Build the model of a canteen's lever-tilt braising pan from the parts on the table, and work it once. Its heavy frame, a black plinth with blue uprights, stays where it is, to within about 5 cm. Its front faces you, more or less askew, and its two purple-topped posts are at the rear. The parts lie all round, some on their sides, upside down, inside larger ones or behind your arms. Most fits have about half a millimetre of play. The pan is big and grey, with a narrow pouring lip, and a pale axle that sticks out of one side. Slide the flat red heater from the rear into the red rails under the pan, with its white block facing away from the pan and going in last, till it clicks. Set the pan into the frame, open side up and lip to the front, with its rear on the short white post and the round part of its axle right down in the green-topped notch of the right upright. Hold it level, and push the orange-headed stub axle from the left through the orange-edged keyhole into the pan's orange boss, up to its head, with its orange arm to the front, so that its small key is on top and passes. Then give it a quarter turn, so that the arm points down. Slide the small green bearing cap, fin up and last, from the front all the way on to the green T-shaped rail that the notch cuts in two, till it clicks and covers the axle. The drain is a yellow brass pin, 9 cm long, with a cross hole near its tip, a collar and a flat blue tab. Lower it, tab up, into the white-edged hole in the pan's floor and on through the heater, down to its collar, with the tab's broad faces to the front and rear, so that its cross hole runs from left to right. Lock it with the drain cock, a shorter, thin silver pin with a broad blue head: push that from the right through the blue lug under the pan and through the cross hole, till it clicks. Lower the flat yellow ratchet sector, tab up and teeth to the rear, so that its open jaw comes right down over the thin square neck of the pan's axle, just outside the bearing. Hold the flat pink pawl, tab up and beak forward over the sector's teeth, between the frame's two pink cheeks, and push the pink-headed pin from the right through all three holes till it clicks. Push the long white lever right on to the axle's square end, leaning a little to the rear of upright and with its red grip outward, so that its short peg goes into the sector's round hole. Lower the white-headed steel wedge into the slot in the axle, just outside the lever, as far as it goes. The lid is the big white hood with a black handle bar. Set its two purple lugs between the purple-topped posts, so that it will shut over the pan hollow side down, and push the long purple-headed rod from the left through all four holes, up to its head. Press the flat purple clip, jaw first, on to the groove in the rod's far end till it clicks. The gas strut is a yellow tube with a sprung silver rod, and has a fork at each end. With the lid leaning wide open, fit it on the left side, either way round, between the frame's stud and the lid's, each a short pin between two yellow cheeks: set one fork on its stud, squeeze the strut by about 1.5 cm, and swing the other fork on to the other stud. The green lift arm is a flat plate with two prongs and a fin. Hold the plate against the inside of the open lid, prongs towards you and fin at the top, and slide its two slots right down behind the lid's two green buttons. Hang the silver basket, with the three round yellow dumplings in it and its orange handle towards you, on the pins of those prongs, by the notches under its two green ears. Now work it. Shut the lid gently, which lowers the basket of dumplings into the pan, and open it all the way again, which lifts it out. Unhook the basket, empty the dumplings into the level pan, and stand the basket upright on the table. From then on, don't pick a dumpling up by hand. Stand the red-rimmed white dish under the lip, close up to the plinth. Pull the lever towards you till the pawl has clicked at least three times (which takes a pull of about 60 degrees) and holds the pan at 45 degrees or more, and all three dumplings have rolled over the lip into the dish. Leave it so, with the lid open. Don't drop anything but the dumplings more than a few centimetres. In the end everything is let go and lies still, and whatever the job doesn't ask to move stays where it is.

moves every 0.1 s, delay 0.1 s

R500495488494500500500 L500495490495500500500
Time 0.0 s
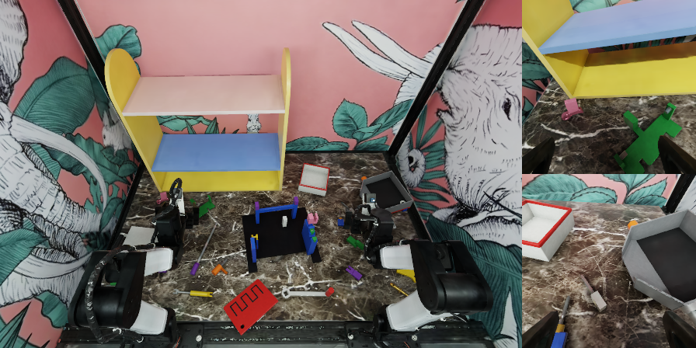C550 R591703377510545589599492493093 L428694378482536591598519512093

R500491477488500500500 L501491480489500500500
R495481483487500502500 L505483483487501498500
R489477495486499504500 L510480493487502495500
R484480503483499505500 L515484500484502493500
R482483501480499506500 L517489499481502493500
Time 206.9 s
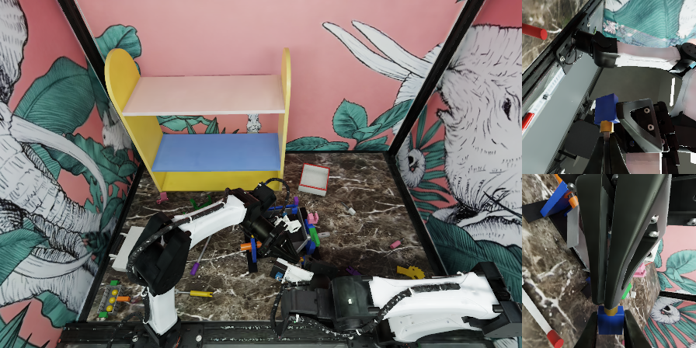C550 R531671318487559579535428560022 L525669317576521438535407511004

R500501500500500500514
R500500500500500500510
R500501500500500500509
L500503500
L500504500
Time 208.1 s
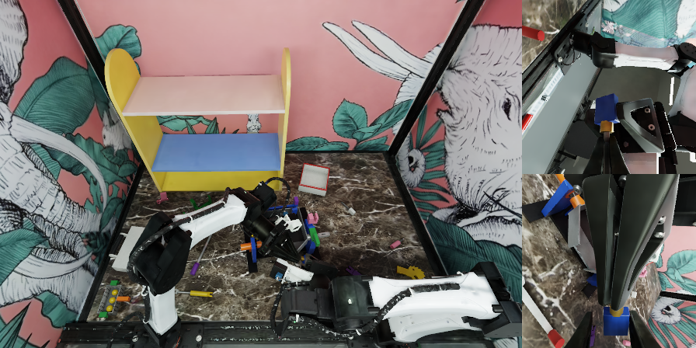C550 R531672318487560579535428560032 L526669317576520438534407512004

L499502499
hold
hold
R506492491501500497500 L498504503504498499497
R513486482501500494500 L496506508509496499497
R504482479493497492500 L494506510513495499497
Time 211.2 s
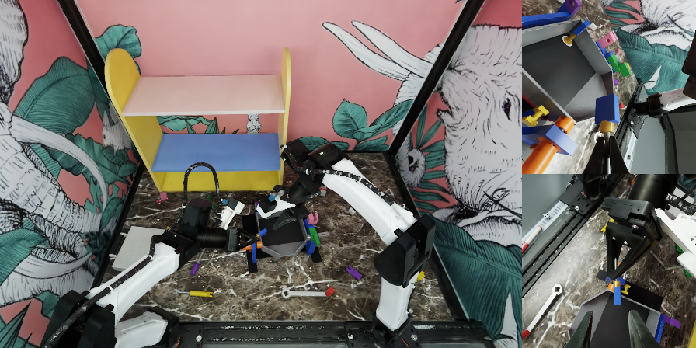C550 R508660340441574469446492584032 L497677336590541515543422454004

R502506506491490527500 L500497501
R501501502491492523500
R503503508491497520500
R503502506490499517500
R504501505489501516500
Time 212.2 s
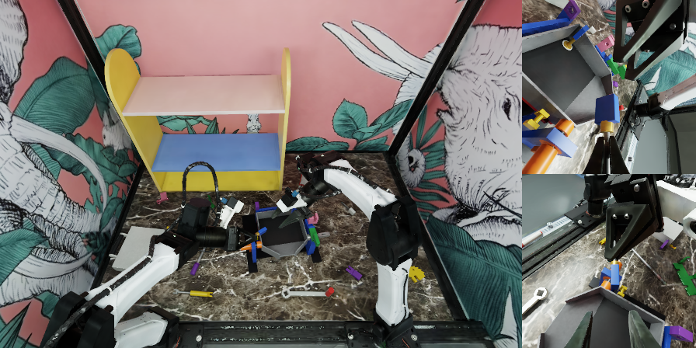C550 R512672346426550456442485580032 L497676337590540516543423453004

R491497497495501509500
R491497496495501509500
R491495495494501508500
R492492495494501507500
R494489496494501506500
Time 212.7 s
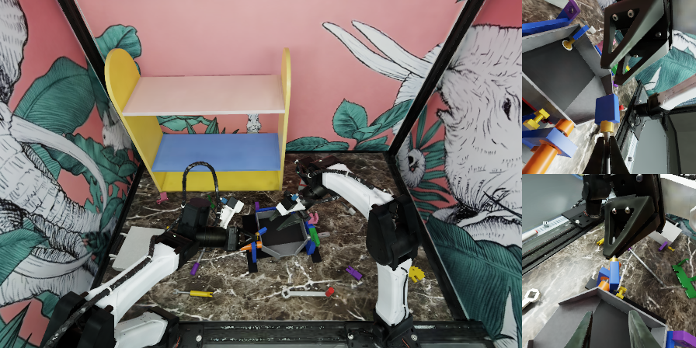C550 R510675347424548456442482580032 L497676337590540516543423453004

R495488496493502506500
R496489495493502505500
R496489495493502505500
R497489496494501504500
R498490497496501503500
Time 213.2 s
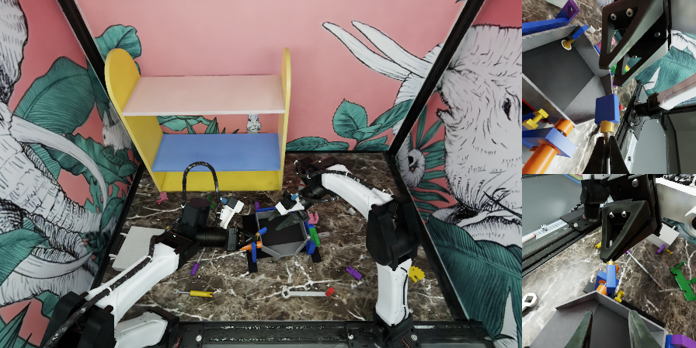C550 R510674346422545456444482581032 L497676337590540516542423453004

R499493497497500502500
R499495498
R500497499
R500498500
hold
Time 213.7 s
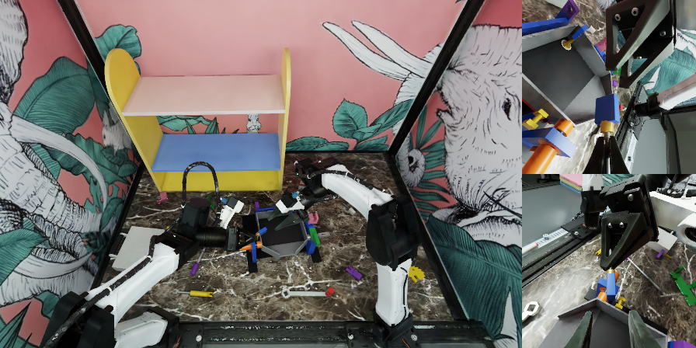C550 R509672345421541454445485582032 L497676337590540516542423453004

hold
hold
hold
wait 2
R494505496
R488508493
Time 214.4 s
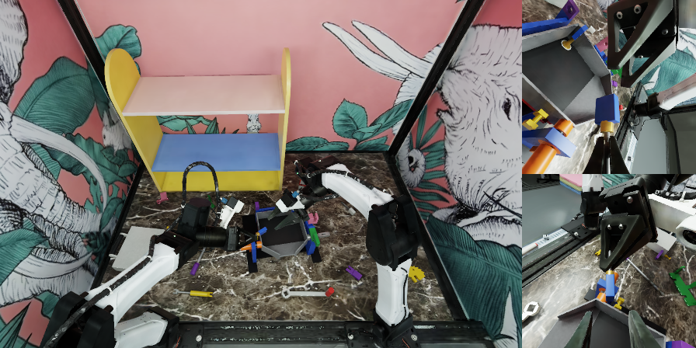C550 R509671346421541455444484582032 L497676337590540516542423453004

R485510492
R487509493
R492503498
R495499499
R495498499502501501500
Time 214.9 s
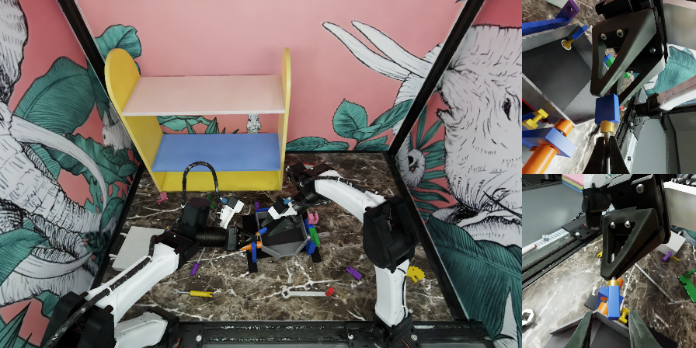C550 R504676343423542452443486581032 L497676337590540516542423453004

R494498497
R493499496
R493500496
R494500496
R497498498
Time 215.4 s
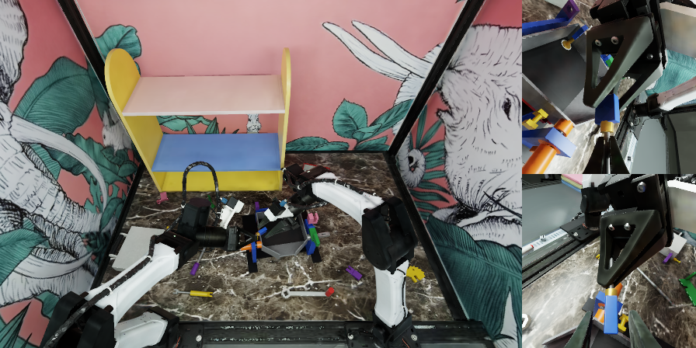C550 R501677341423542452442486580032 L497676337590540516542423453004

R499496499
R501495500
R501495499
R501495499
R501495499
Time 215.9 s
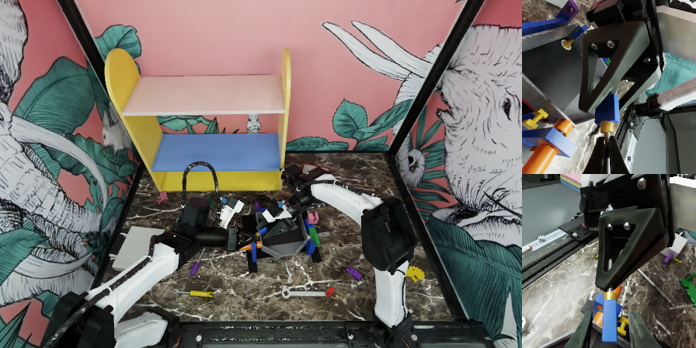C550 R501677341423542452443486581032 L497676337590540516542423453004

R501495500
R501497500
R500500501
R500502500
hold
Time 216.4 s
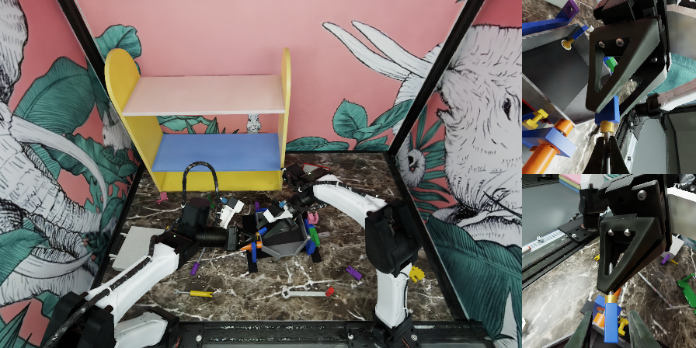C550 R501676341422542454444484581032 L497676337590540516542423453004

hold
hold
hold
R501501500500500500468
R501501500500500500468
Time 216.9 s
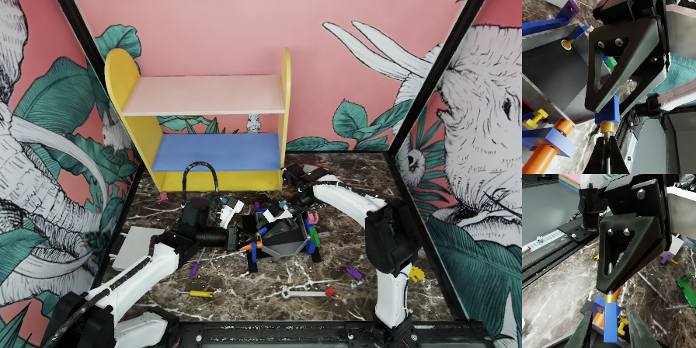C550 R501676341422542454444484581022 L497676337590540516542423453004

R500501500500500500488
R500501500500500500491
R500501500500500500491
R501501500500500500491
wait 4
L500500500500500500514
L500500500500500500510
L500500500500500500507
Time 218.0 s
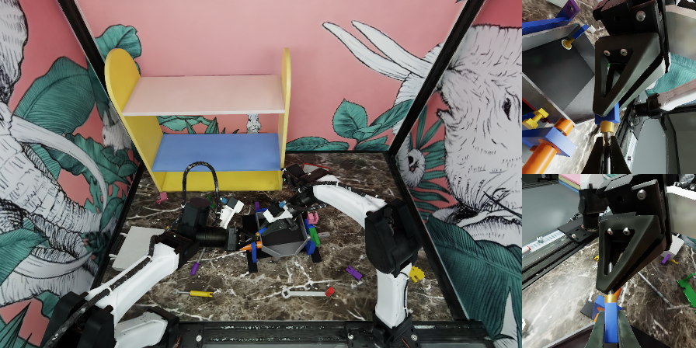C550 R501676341422541454444484581010 L497676337590540516543423453011

hold
hold
hold
R510500511498503498491 L496499497
R521500522496507496491 L492499495499501501500
R519500522497506496491 L492499494
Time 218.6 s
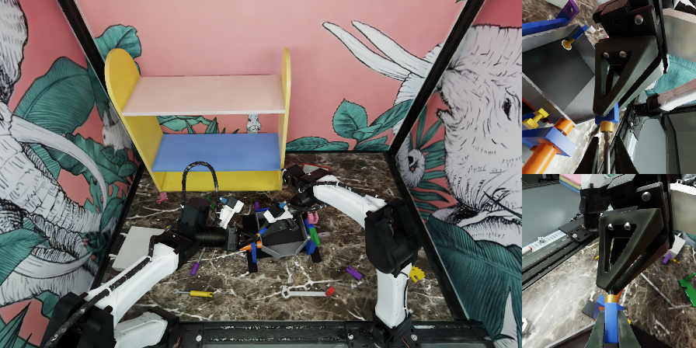C550 R503676342421542454445486582010 L496675337590540517543423453014

R523502528496508496491 L493501494498502501500
R524507528494508495491 L493502494498503501500
R526510530493509494491 L492501495
R531511534493510494491 L492500494
R533510533493510495491 L492499493
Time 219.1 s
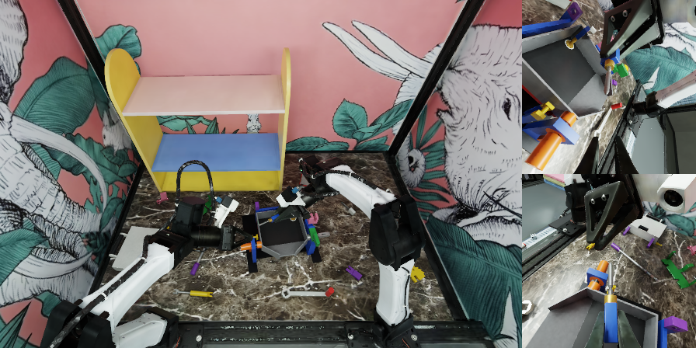C550 R512674352418543463454489588010 L493674336590540516543422454014

R530509530494509495491 L493500493
R532511527494508495491 L491500494
R533512526494508495491 L490501494500501501500
R531513524494507495491 L490501495
R534515523494507494491 L486502501502498505500
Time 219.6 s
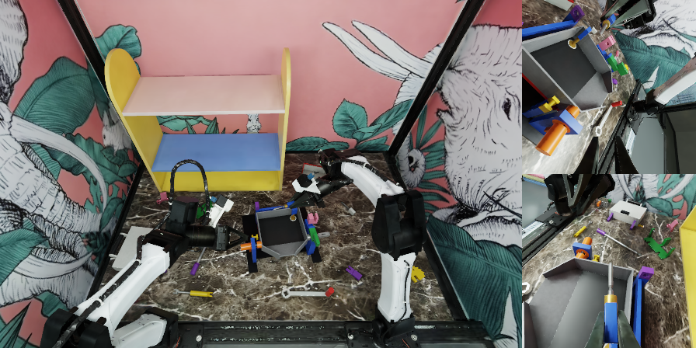C550 R525675365415545473466494594010 L489673336590540517543423453014

R535516523495507494491 L481504508504494509500
R536517522495507494491 L478506514506491511500
R539519521495507494491 L472508516507489514500
R539521520495507494491 L468509517507488516500
R535520517495506494491 L468508516506488515500
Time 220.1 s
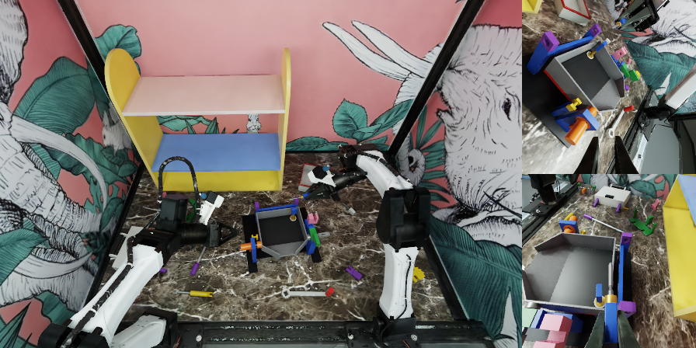C550 R540678375415550482478497597010 L481671341583547530556431453014

R533527513493505494491 L463507514506488517500
R532534509491505494491 L459508513506487519500
R524534505491503496491 L465508510504489517500
R518541499489502497491 L466508506503490517500
R511547493487501498491 L465509503502491517500
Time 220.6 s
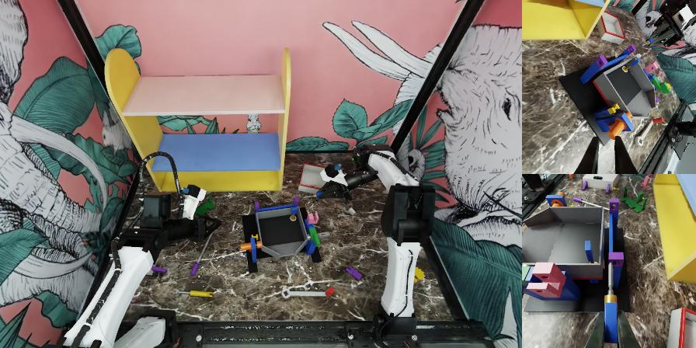C550 R550684380416553486484501599010 L469670346569555546572445457014

R508552490485500499491 L462508503502490518500
R507557487484500499491 L458506501502489519500
R508557486484501500491 L455505498501489521500
R507548485487501500491 L460506497500490519500
R497534488490500500491 L459506493498490520500
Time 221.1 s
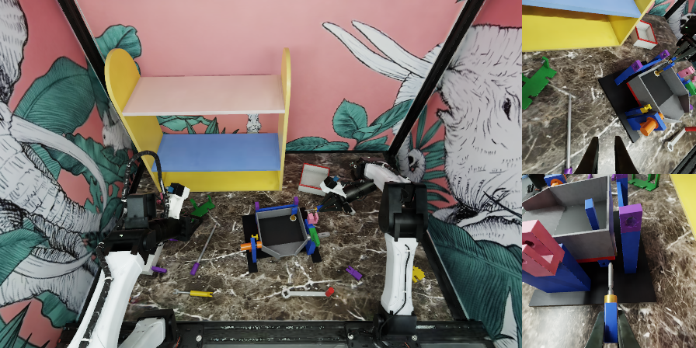C550 R553700375416550478485518597010 L454669348550563559587463467014

R487523490493499500491 L456507489497490521500
R484515493495499499491 L461507489496491518500
R486512494495500500491 L463505487496492517500
R491508497496501500491 L468504487495493515500
R497505500496502500491 L470503487496493514500
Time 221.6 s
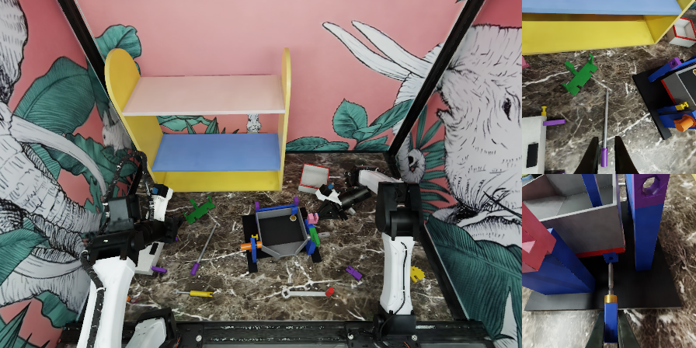C550 R550706371417550474484523596010 L440668346529571565596481478014

R498504500497502500491 L476503489496494512500
R499503500497502501491 L480504489496495510500
R499503500497501501491 L482505490495496509500
R499502499497501501491 L484505491495496508500
R499502499497501501491 L487504492496497507500
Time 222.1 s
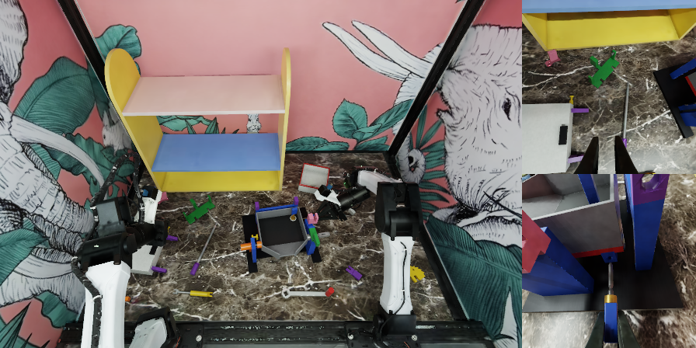C550 R549707371417550474484524596010 L431666343514574566599493486014

L488504492496497506500
L488504492497497506500
R499502499 L488503493497497506500
R499502499 L490504493496498505500
R500502499 L493505495496499504500
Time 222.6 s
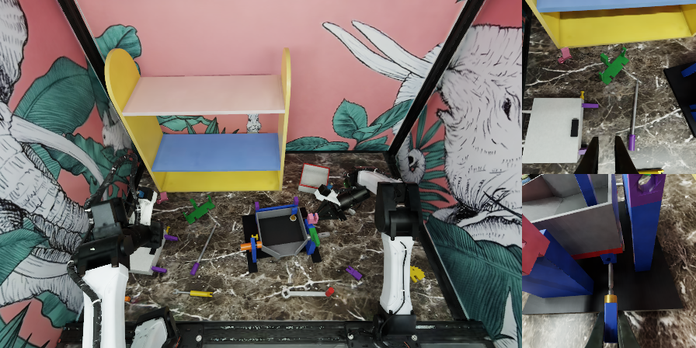C550 R549707372417549474485525596010 L428665341509574566599498490014

L495505496496499503500
L496507497496499502500
L497507497496499502500
L497506497497499501500
L497506498497500501500
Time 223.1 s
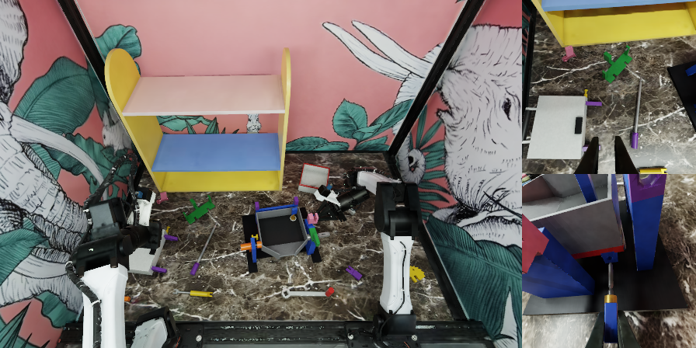C550 R549708371417548474485526595010 L427665341507575566600499490014

L498505498
L499504499
hold
hold
hold
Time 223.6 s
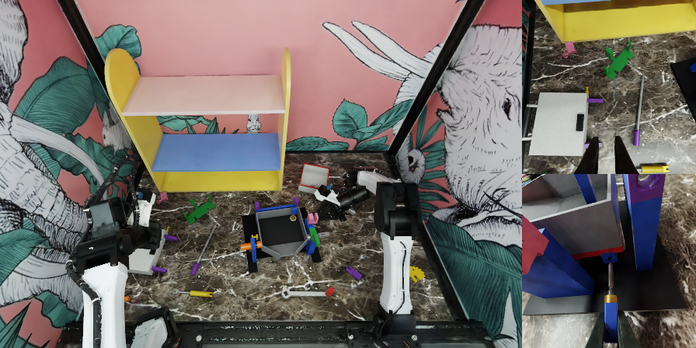C550 R549707371417548474485526595010 L426666340506577564600500490014

R498501499500499500491
R496501498
R496502499
R497502499
R497502499
R498501499
R498501499
R498502499
R498502499
R498502499
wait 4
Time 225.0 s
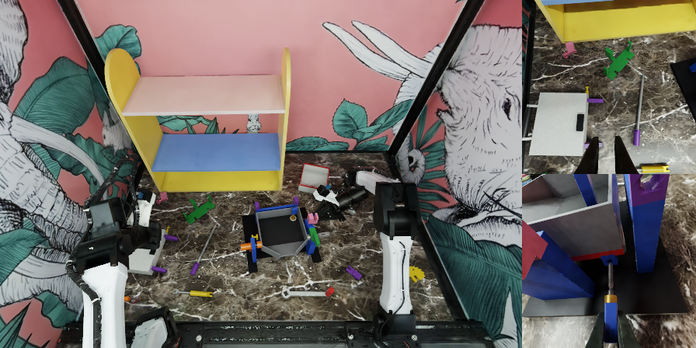C550 R548708371417549473484526595010 L426666340506577564600500490014

hold
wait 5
R499499500499499499491
R498499499
R495499499
R493499499
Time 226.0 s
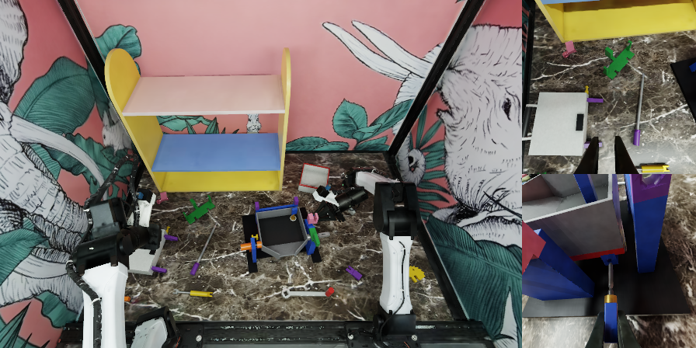C550 R548708371417548473484526595010 L426667340506577564600500490014

R493499499
R495499500
R498499500
hold
hold
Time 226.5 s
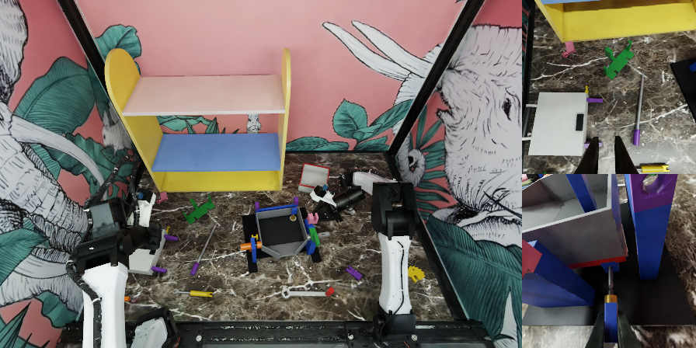C550 R546708370417548472484528595010 L427667340506577564600500490014

hold
R494497500502499501491
R488495500501500503491
R484494499501500503491
R483494499
R484493499
R486493500
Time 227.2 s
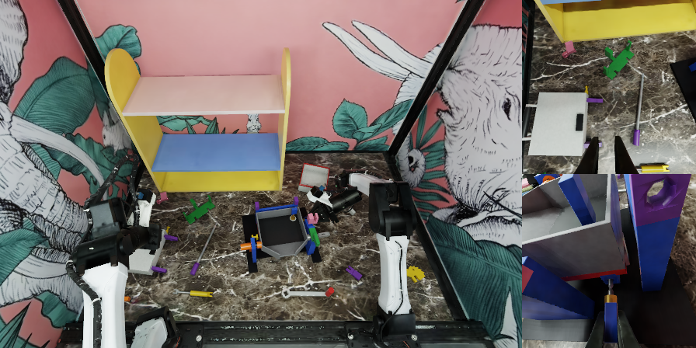C550 R541708370415545471484529594010 L427666340506577564600500490014

R488493500504498500491
R488493500504498500491
R490493499504498499491
R489493499504498499491
R486493498505497500491
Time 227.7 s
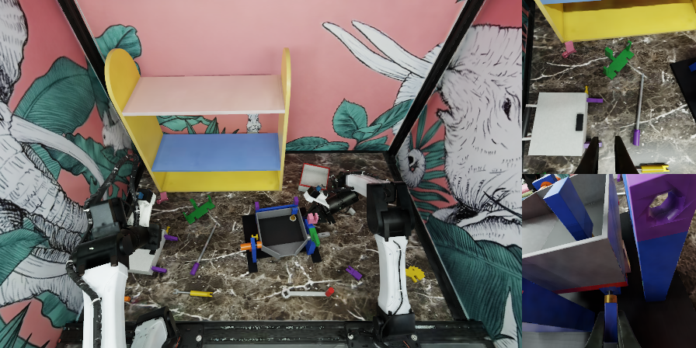C550 R539708369415544471485531594010 L427666340506577564600500490014

R485492498505497500491
R487493498505497500491
R489493498505497500491
R489493499505497501491
R489493498505497501491
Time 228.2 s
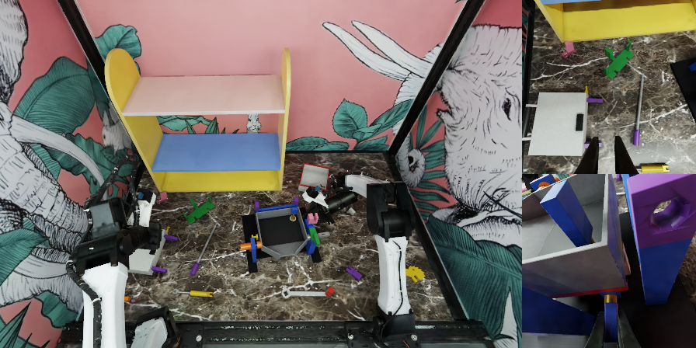C550 R538708369415544472485531594010 L427666340506577564600500490014

R489493498505497501491
R489493499505497501491
R489493498504497501491
R489493498504497501491
R489493498504497501491
R489493498504497501491
R489493499504497501491
R489493499504497501491
R489493499504497501491
R495497500502499500491
R501501501500501500491
R501501501500501500514
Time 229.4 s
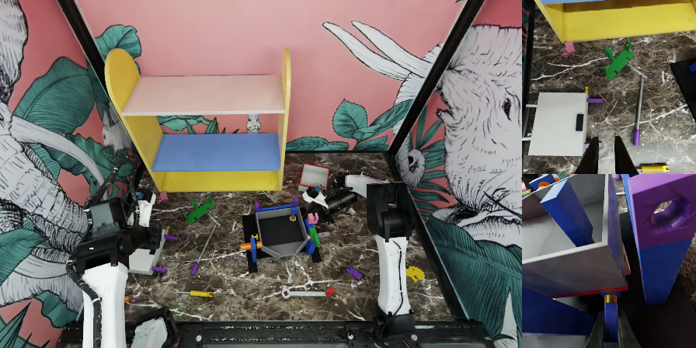C550 R538708369415544472485531594010 L427666340506577564600500490014

R500501500500500500510
R500501500501500500508
hold
hold
hold
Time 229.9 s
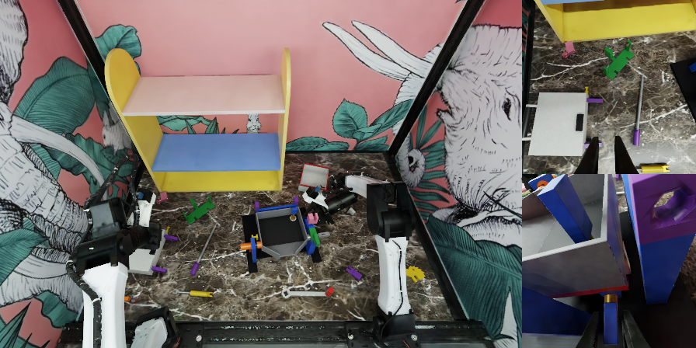C550 R538709369415544472486531594020 L427666340506577564600500490014

R500498501
R500498501
R503496500
R506495500500499500500
R510492500
R513491501
R518491505
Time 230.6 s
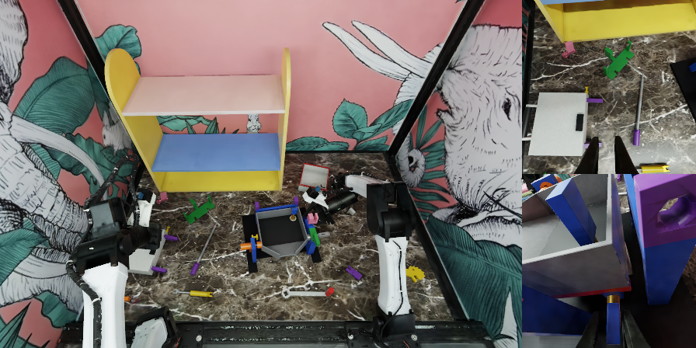C550 R538708368415544472485531594020 L427666340506577564600500490014

R523493508502499498500
R534498502503499492500
R543503494503499486500
R548505488503498482500
R551499485505499481528
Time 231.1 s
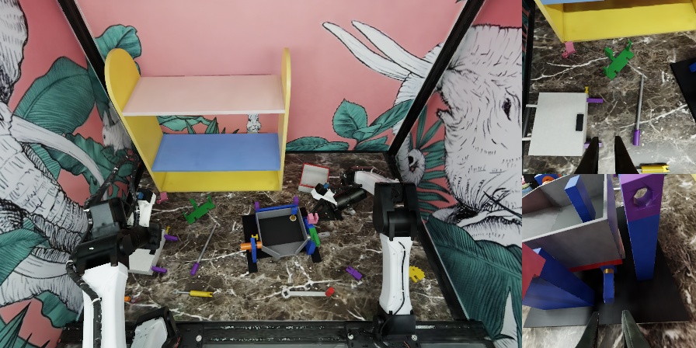C550 R550708370418551474488530595020 L427666340506577564600500490014

R552492486508499480528
R552490486510499480515
R539494492509499484500
R539497490508499484500
R541499487507500483500
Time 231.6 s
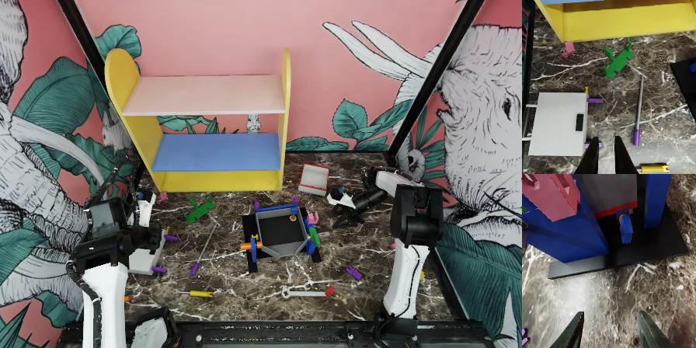C550 R564705366427565479495525597047 L427666340506577564600500490014

R548498483507501480500
R539495490507501484500
R539495490507501483500
R540498486505501482500
R545499480504502481500
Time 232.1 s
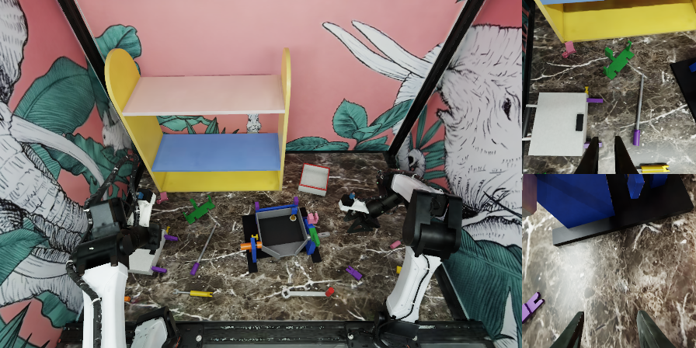C550 R577706360440579485502521598047 L427666340506577564600500490014

R550496479505504479500
R550496478505504478500
R547496477504504478500
R547497476503504478500
R548498474502505477500
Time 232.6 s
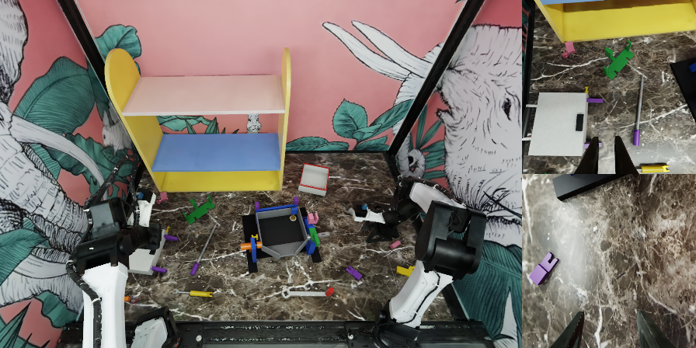C550 R592705352455589491512516598047 L427666340506577564600500490014

R545498474502505478500
R545497473501505477500
R545497472501506477500
R543497473500506478500
R539497471500507479500
